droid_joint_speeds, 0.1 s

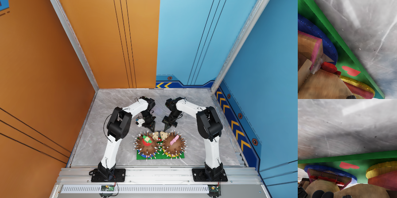R joints 27 121 91 -71 -35 51, 269 -53 71, -42 43 -80, -50 -84 -19, 0. L joints -32 127 100 -77 32 -94, 265 31 71, -46 -33 -83, 84 -46 -28, 0. Camera -124 56 884, 65 0 -76, 0 -100 -1

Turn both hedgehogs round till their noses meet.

[0.01, -0.01, 0.00, 0.01, 0.03, -0.03, 1.00, 0.00, 0.00, 0.00, 0.00, 0.00, 0.00, 1.00]
